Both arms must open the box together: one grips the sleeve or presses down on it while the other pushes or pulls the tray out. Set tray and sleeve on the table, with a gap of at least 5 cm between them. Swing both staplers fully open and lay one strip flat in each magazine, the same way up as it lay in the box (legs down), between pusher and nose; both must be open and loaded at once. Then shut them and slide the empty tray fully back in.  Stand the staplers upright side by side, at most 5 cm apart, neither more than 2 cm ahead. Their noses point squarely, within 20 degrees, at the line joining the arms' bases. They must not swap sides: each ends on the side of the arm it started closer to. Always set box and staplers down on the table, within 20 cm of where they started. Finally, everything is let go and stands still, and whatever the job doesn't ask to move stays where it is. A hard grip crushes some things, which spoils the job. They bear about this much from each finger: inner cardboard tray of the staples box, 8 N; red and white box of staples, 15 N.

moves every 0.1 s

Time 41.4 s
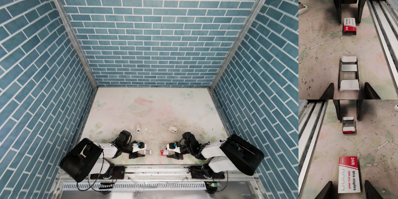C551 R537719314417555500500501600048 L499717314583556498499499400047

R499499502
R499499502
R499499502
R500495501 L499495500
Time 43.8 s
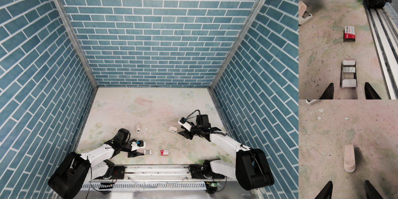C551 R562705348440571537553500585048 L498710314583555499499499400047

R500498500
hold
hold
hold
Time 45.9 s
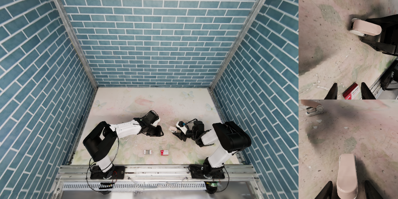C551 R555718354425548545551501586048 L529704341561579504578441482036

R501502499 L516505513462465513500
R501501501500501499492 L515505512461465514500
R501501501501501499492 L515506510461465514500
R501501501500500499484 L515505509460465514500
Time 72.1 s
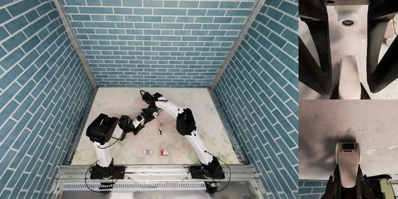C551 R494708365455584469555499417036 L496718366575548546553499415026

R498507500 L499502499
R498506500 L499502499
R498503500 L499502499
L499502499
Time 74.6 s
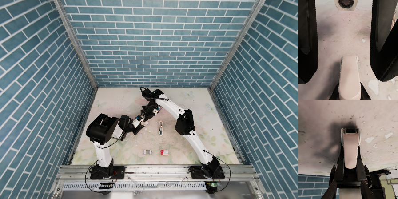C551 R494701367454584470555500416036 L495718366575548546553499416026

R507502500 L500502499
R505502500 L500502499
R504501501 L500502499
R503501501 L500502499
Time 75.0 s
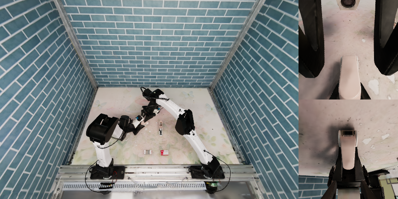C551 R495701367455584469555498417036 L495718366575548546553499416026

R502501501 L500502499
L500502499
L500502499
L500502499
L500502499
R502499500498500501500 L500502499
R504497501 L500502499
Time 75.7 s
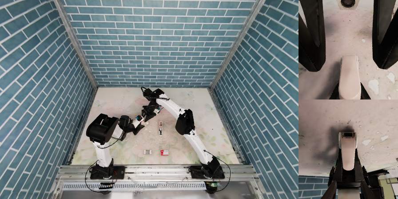C551 R496701367455584468555498417036 L495718366575548546553499416026

R504500502 L500502499
R503502502 L500502499
R501502501 L500502499
L500502499
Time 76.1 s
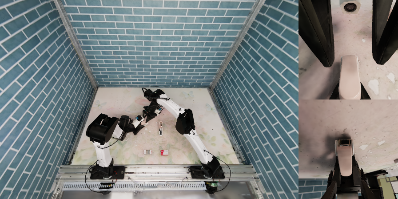C551 R498704367456583466555495417036 L495718366575548546553499416026

R498495502 L500502499
R497494502502500503500 L500502499
R498494502502500503500 L500502499
R498493502 L500502499
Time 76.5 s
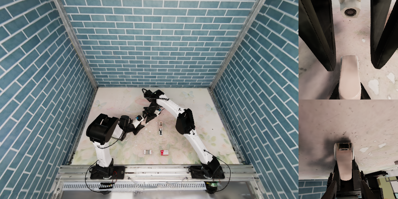C551 R498706367456583465555494417036 L495718366575548546553499416026

R498489502502500502500 L500502499
R498487503502501502500 L500502499
R499487502502501502500 L500502499
R500491500 L500502499
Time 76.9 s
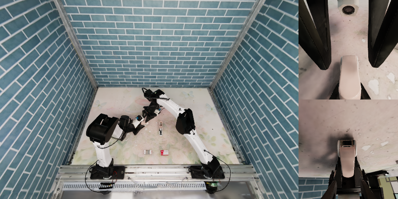C551 R497703368455583467555497417036 L495718366575548546553499416026

R501494500 L500502499
L500502499
R501505499 L500502499
R501506499 L500502499
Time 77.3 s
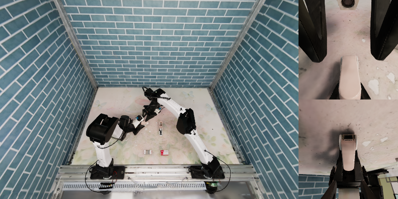C551 R497701368454583468555498417036 L495718366575548546553499416026

R501505499 L500502499
R500504500 L500502499
R500503500 L500502499
R500503500 L500502499
R500503500 L500502499
R500503500 L500502499
R500503500 L500502499
R500503500 L500502499
R500503500 L500502499
R500503500 L500502499
R500503500 L500502499
R500502499 L500502499
R496510497 L500502499
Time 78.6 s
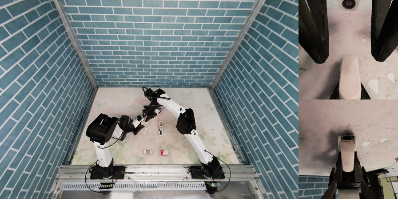C551 R497702368454583468555498416036 L495718366575548546553499416026

R493516495 L500502499
R491517495 L500502499
R491507498 L500502499
R488501498503499502500 L500502499
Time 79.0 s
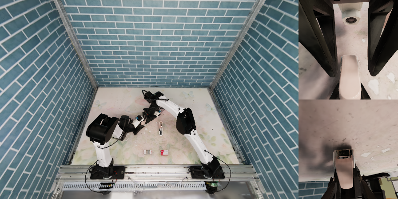C551 R497709367455583466554494416036 L495718366575548546553499416026

R489500497503498502500 L500502499
R490502496502499501500
R493503496
R493504496 L500502499
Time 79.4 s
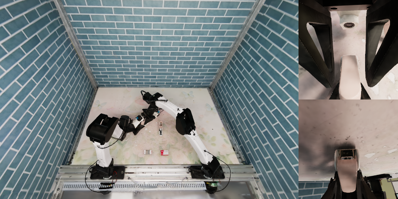C551 R495710366455583467554496416036 L495718366575548546553499416026

R494501497 L500502499
R495499498 L500502499
R496498498 L500502499
R497498497 L500502499
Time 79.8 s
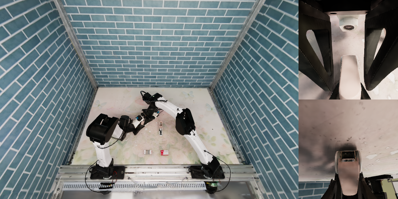C551 R494711366454583467554496416036 L495718366575548546553499416026

R497498497
R498497498 L500502499
R498496499 L500502499
R499496501 L500502499
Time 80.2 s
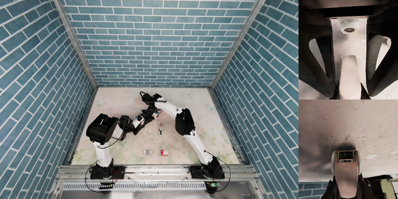C551 R494711365455583467555496416036 L495718366575548546553499416026

R500496502 L500502499
R500496502
R500496502 L500502499
R500496502
R500496501 L500502499
R500496501 L500502499
R500496501 L500502499
R500496501 L500502499
R500496501
R500497501
R500498500
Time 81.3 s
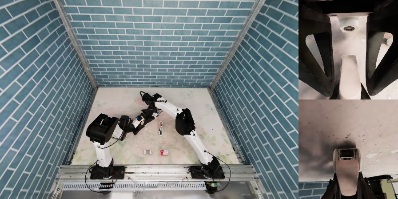C551 R494711365455583467555497416036 L495718366575548546553499416026

hold
hold
L500502499
L500502499
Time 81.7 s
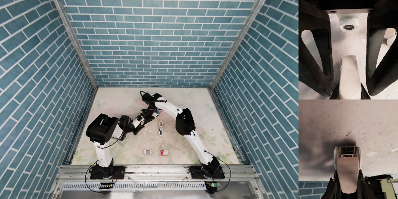C551 R493710365454583468555497416036 L495718366575548546553498416026

R500502500500500500504 L500502499
L500502499
hold
hold
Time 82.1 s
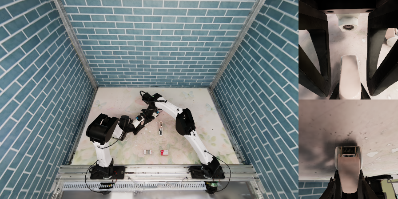C551 R493710366454583468555498416040 L495718366575548546553499416026

R501502499
R501502499
R501501500500500500495
R500500500500500500495
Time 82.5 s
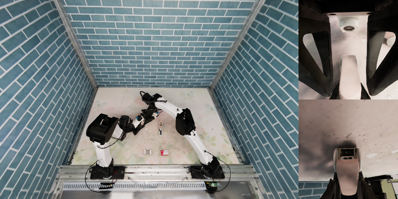C551 R494711365454583468555497416037 L495718366575548546553499415026

R500499500500500500495
R500499500500500500495
R500499500500500500495
R500499500500500500495
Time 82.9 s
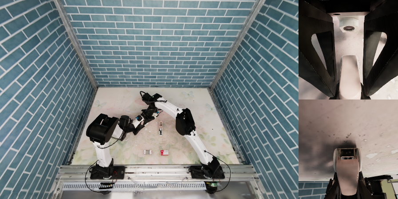C551 R494711365454583468555497416030 L495718366575548546553499415026

R500499500500500500495
R500499500500500500495
R500499500500500500495
R500499500500500500495
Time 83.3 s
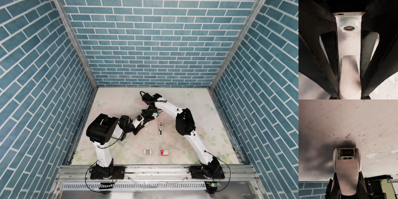C551 R494711365455583468555497416023 L495718366575548546553499415026

R500499500500500500495
R499499501500500500495
R500499501500500500495
R500499501500500500495
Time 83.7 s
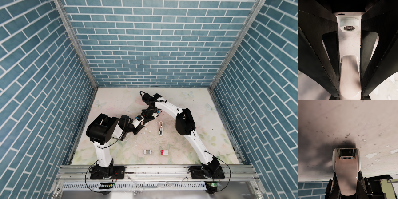C551 R494711365455583467555497416022 L495718366575548546553499415026

R499499501500500501508
hold
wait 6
R499499501
R499499502500499502500
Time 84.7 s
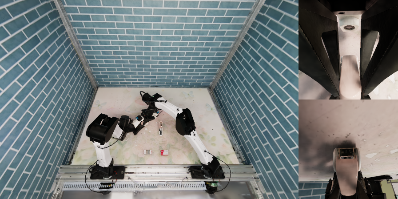C551 R494710365455583468555497417022 L495718366575548546553499415026

R504495505
R508491507499499504500
R513490510498500504500 L500502499
R517491511497500505500 L500502499
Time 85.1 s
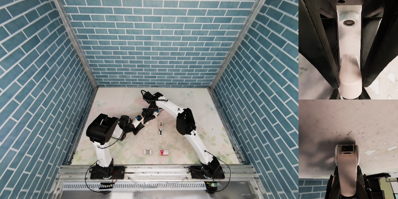C551 R495708366453582467556498417022 L495718366574548547554498416026

R520493514497500504500 L500502499
R522496515498500503500 L501502498
R524501516 L501502498
R523506514498500502500 L501502498
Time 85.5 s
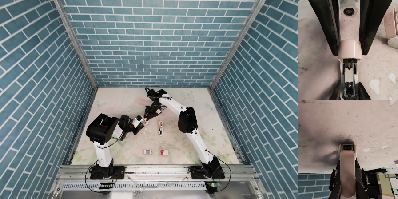C551 R500704370449579465555499417022 L495718366574548547554498416026

R523510515498500502500 L501502498
R524513516498500502500 L501502498
R524516515498500502500 L501502498
R522518514 L501502498
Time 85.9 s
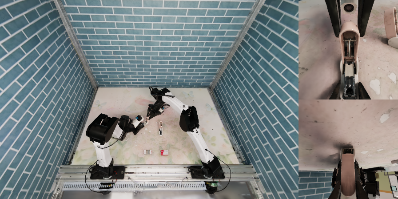C551 R505704373446576464555500417022 L495718366574548547554499416026

R520519513498500500500 L501502498
R517519511 L501502497
R517519510 L501502497
R517521511499500498500 L501501497
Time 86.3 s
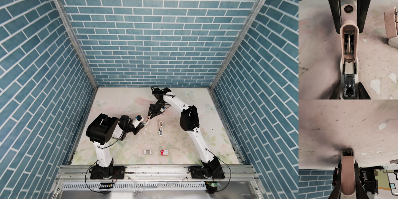C551 R506705374445575463556500417022 L495718366574548547554499416026

R518522511 L501502497
R519523512499500498500 L501502497
R519523512 L501502497
R517522511 L501502497
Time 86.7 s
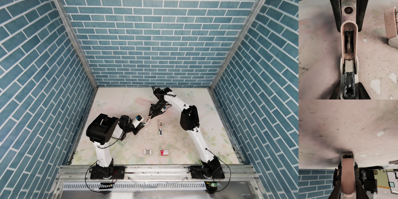C551 R508706375444573462556500417022 L495718366574548547554499416026

R515520509 L501501497
R514519508 L501502497
R514519508 L501502497
R514519508 L501502497
R514519508 L501501497
R513519508 L501501497
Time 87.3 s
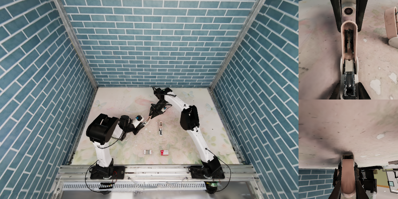C551 R508706376443573461556500417022 L495718366574548547554499416026

R512517507500501497500 L501501497
R512517507500501496500 L501501497
R512516507500501496500 L501501497
R512516507500501496500 L501501497
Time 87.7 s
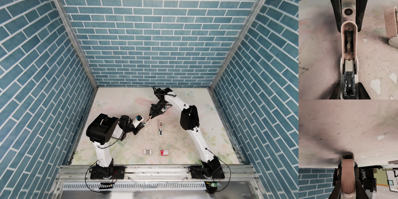C551 R508706376442572461556500417022 L495718366574548547554499416026

R512516507501501496500 L501501497
R512516507501501495500 L501501497
R512516507501501495500 L501501497
R512516507501501495515 L501501497
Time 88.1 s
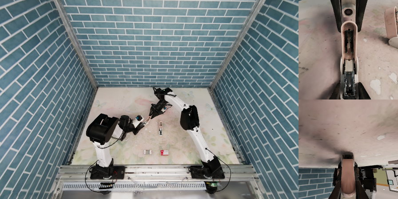C551 R508706376442571461556500417022 L495718366574548547554499416026

R512516507501501495515 L501501497
R508514503499501496509 L501501497
R496509491497498498500 L501501497
R488504483496496500500 L501501497
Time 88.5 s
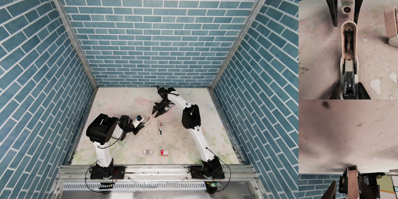C551 R515711382445576466553501415036 L495718366574548547554500416026

R487500484496497501500 L501501497
R495492491497499501500 L501501497
R503485499497501501500 L501501497
R508473504 L501501497
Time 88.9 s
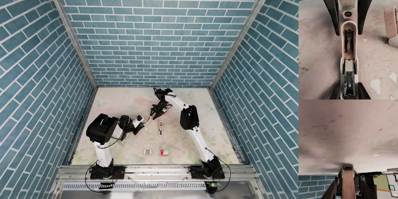C551 R512710378447576463556499417036 L495718366574548547554500416026

R511463508 L501501497
R529461501510494498500 L501498497
R546463492519486493500 L501494497
R557466487529480489500 L504493496499497500490
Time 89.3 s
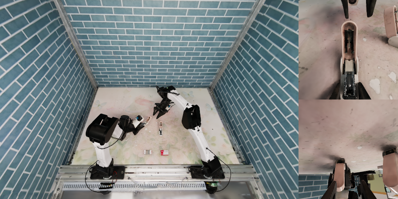C551 R520705375454580462562499422036 L495718366573549547554500416026

R555456499542475492500 L506492495500493499490
R554460506548474493512 L510490494501485499490
R554470511549473492512 L514488493501479498490
R556481512548473490507 L515488494502474498490
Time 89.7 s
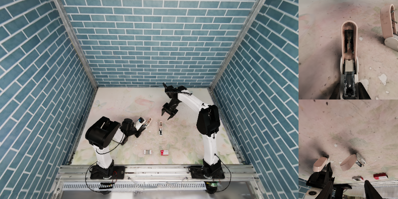C551 R538695368469593482581517444048 L498718361566552554563501422026

R555484515548473490500 L513487498503470497490
R554485517549473490500 L510486501503467496490
R553483519550473490500 L508486502503466495490
R552483520551473490500 L507486501503465495490
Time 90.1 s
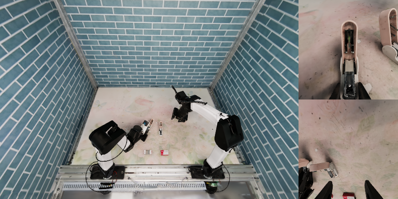C551 R556696363479597510594523476049 L504718357549553570581504441026

R550484522552473490500 L507485501504465494490
R549486523552473489500 L509486500503466494490
R548486523552472489500 L509486500504466493490
R541485525549474490500 L510486500504466493490
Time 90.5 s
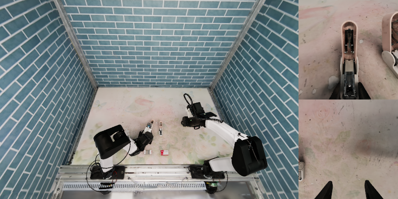C551 R574701359481589540598517509049 L507718353526553581593507465026

R534483526546476491500 L511486500505465493490
R520480527539480493500 L512487498505469492490
R512479526534483495500 L512488497505472492490
R504475525527488497500 L512489496506480492490
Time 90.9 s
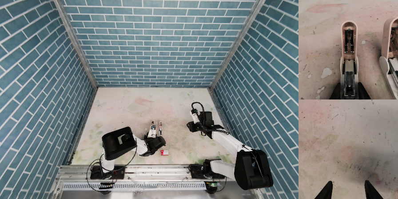C551 R583704360479580557596506527049 L511718351506552585599509488026

R500473523521492499500 L515489495505487491490
R498472521517496501500 L516490496505492491490
R498474518514498501500 L518491497504495491490
R499476516512499502500 L519492499504497491490
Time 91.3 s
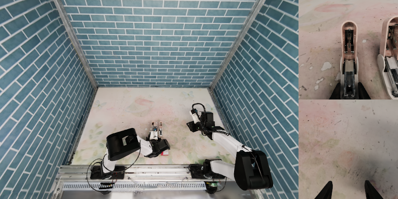C551 R583703362476575561594502534049 L513718349497550586599510498026

R500477515511500502500 L520492500503498491490
R500480513510500502500 L519494501503499490490
R500485510508500501500 L518495501502499490490
R500490507505500501500 L517497502502500490490
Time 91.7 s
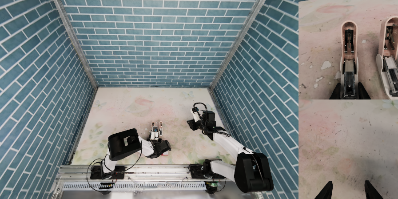C551 R582699365475570567594500535049 L513718348495549587599511500026

R500495504 L518499502501500490490
R501498502 L518501501501501490490
L518503501501501490490
L517503501500501490490
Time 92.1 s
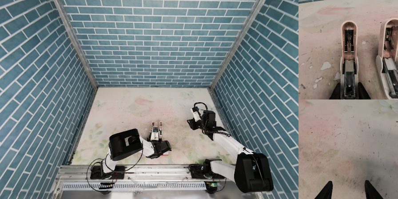C551 R583698366475568569594500535049 L514717348494546588599510501026

L517503501499501491490
L516503500498502491490
L516503500498502491490
L516503500497502491490
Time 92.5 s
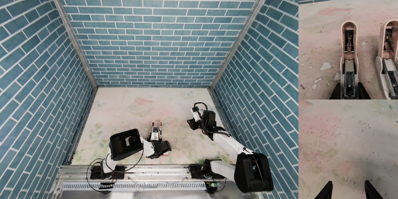C551 R583698366475568569594500535049 L514717349494546589600509502026

L516503499497502491490
L515503499497502492490
L515503499498502492490
L515503499498502493490
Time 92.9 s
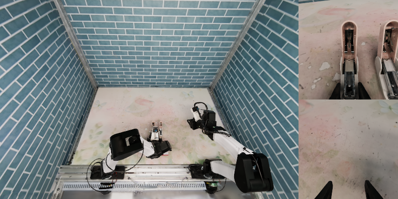C551 R583697366475568569594500534049 L514717349494546589600508502026

L515503499497503493490
R500502499 L514503499497503493490
R500502499 L514503499497503493490
L514503499497502493490
R500502499 L513503499497502493490
R500502499 L513503499497502493490
L513503499497503493490
L513503499497503493490
L513503499497502493490
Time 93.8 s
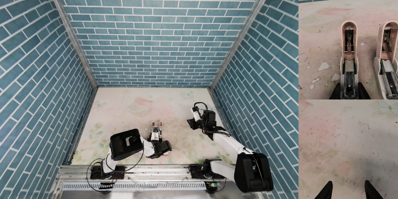C551 R583698366475568569594500534049 L514717349495545589600508502026

L512503499497502494490
L511502499498502495490
L511502499498502495490
L511498499498502495490
L511495499498502495490
L512495499498502495490
L514495499498502495490
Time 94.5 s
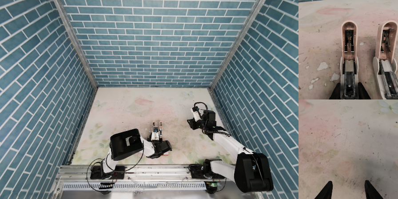C551 R583698366475568569594500534049 L515718349495546589600507502026

L515495499498502495490
L516496499499502495490
L514496499499501495490
L512496499500501495490
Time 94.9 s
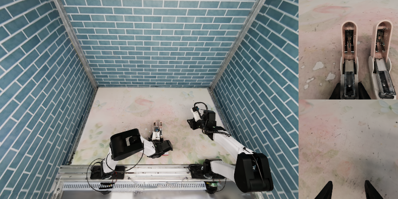C551 R583698366475568569594500534049 L517718349497548588600506500026

L510498499500501495490
L509499499501501496490
L509501499501501496490
L509503499501501496490
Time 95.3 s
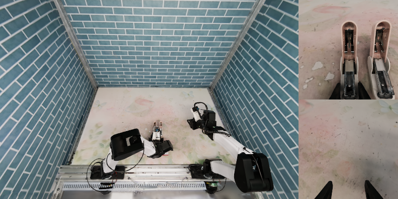C551 R583698366475568569594500534049 L517718349497547588600506501026

L509503499500501496490
L508502499499501496490
L508503499499501496490
L507503499499501496490
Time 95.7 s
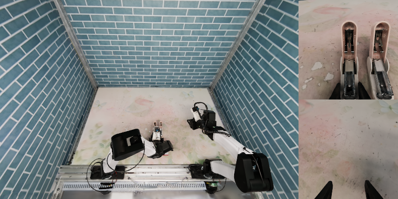C551 R583698366475568569594500534049 L517718349497546588600505501026

L508503499499501496490
L507503499498501497490
L507503499498501497490
L507503498498501497490
L505502499498501497490
L502501499498501497490
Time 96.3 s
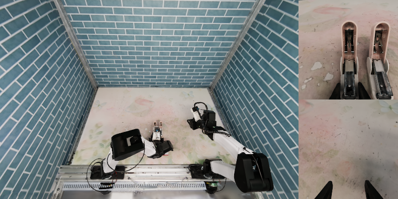C551 R583698366475568569594500534049 L518718349497546589600504501026

L503501498498502497490
L503502498498502497490
L503502498498502497514
L503501498498501498509
L503500499499501498505
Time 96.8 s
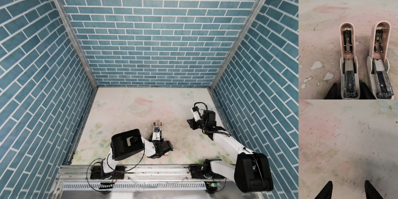C551 R583698366475568569594500534049 L518718349498547588600503501036

L503500498
L502500499
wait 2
L501495495
L501491491
L501482482
